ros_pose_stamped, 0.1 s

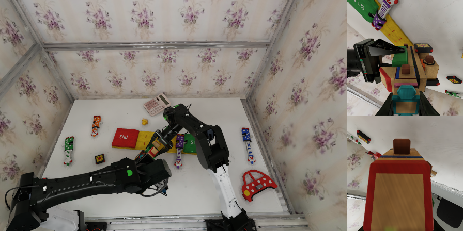R 301 26 121, -51 70 -50, -51 -71 -48, 52. L 215 37 190, 72 -1 -69, -48 71 -52, 31. Camera -126 -59 878, 65 -2 -76, -2 -100 1
right_pose: {position: {x: 0.3009, y: 0.0265, z: 0.1209}, orientation: {x: -0.852, y: 0.154, z: 0.360, w: 0.348}}
right_gripper: {position: 0.0519}
left_pose: {position: {x: 0.2147, y: 0.0375, z: 0.1903}, orientation: {x: -0.350, y: 0.850, z: -0.154, w: 0.362}}
left_gripper: {position: 0.0314}

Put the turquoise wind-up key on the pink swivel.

right_pose: {position: {x: 0.2855, y: 0.0312, z: 0.1466}, orientation: {x: -0.827, y: 0.160, z: 0.397, w: 0.365}}
right_gripper: {position: 0.0106}
left_pose: {position: {x: 0.2171, y: 0.0451, z: 0.1733}, orientation: {x: -0.336, y: 0.862, z: -0.129, w: 0.357}}
left_gripper: {position: 0.0000}
